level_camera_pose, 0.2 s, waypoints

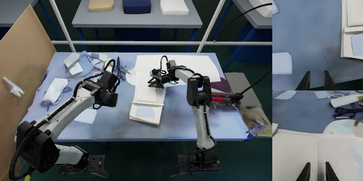R 103 790 593, -89 45 -4, -5 1 100, 26. L -128 671 383, 8 94 34, 98 -2 -18, 24. Camera 825, 1 83 56, 100 -1 0
R526698398411545496495501600026 L468668346508594534598498482024

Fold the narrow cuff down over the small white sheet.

R524700397410543494494502600026 L463664345509592538597500477024
